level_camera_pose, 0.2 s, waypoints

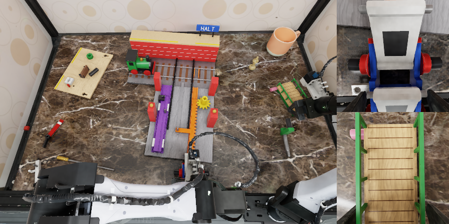R 474 672 340, -11 91 41, 96 -1 28, 87. L 56 666 62, 1 96 27, 100 -1 -2, 80. Camera 702, -2 90 44, 100 3 0
R619668335489591541596499528087 L514667266501596527600499498080

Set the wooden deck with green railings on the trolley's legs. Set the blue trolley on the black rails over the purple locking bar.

R619668335489591541596499528088 L513667266500597526600501498081
